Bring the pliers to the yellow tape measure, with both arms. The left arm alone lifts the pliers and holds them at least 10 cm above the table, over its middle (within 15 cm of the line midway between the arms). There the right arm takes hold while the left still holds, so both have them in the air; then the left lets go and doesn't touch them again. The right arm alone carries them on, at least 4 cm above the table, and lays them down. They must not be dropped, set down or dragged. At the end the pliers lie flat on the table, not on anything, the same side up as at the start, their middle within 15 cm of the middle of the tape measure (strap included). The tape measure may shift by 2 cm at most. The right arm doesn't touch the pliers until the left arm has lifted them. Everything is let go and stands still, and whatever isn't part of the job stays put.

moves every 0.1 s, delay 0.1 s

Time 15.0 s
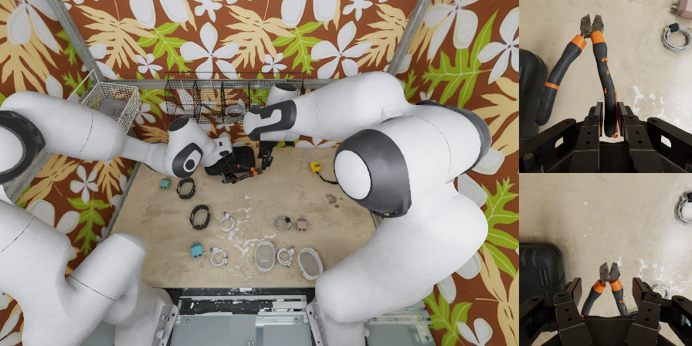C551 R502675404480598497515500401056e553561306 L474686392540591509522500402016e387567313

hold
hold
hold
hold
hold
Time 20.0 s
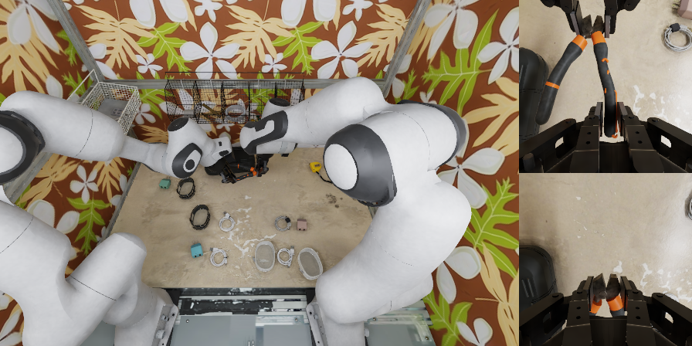C551 R499687403480598497514500401029e550564312 L473686392540591509523500403016e387567313

L500500500500501500526
L500500500500501500526
L500500500500501500526
L500501499500501500517
L499501500499500500508
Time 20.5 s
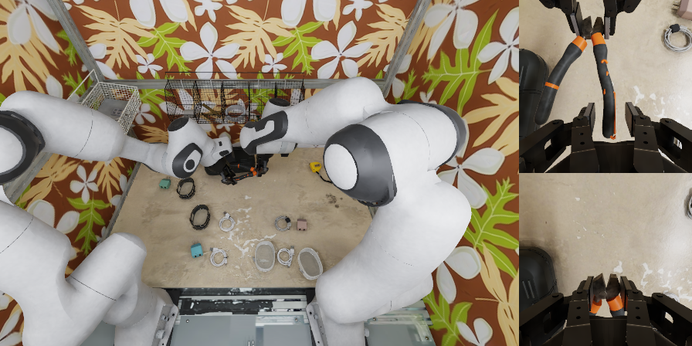C551 R499687403481598497513499401029e550564312 L474686392540591510523500403038e387567313

hold
hold
hold
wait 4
L497496499499501502500
L495490499499501504500
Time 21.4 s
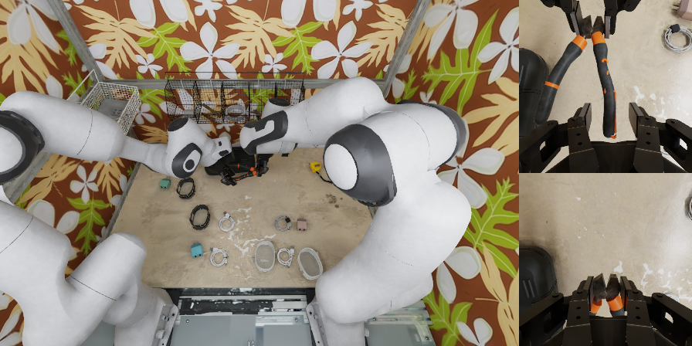C551 R499687403481598497514500401029e550564312 L473686392540591509523500403042e387567313

R506500499 L488477500499501507500
R511500499 L481465503499500511500
R526500497 L475459507499499513500
R540500494 L471460510499498515500
R560501489499507501490 L472468510500498515500
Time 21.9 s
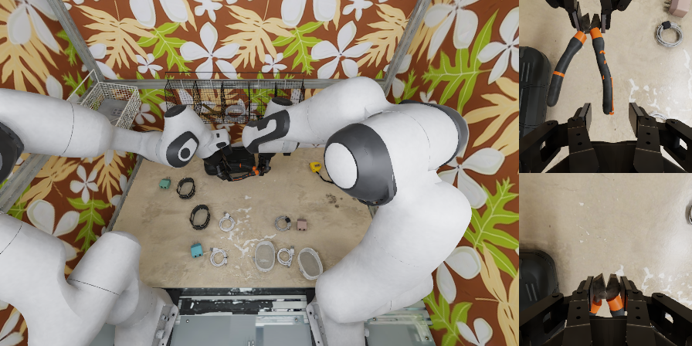C551 R503687404481598497515500401029e551563312 L469676392535594505520498402042e385565306

R574501483499514501490 L474475510500498515500
R583501479500525501490 L480484507500498512500
R585501478501532501490 L485490505500497510500
R584505478502539501490 L490496503500497508500
R582508478502544501490 L493500502501497507500
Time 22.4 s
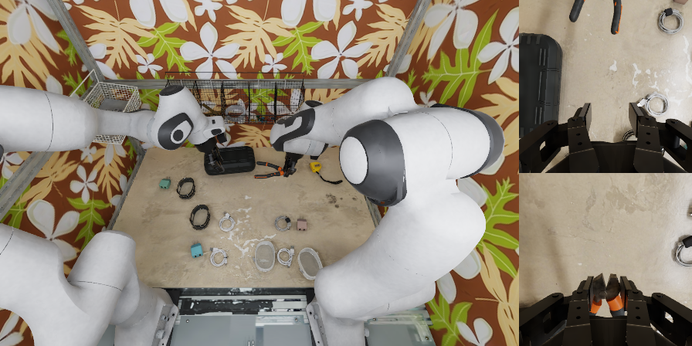C551 R532690404481598500493499400029e557561308 L463667395526596504520498402042e384563301

R579517479501545501490 L495502501501498507500
R577524480501545501490 L496502501501498506500
R565536483501539501490 L496502501501498506500
R554546486501534501490 L496502501501498506500
R532554491501523500490 L497501502501498505500
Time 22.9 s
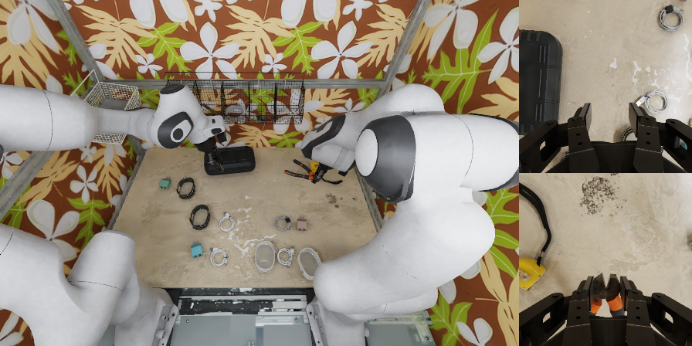C551 R561696400483598509450499413029e562560306 L462667395525597503521498402042e384563301

R516558495500515500490 L497501502501498504500
R504553498500508499490 L498501502
R498546500501504500490 L498501501
R497534503
R499525505
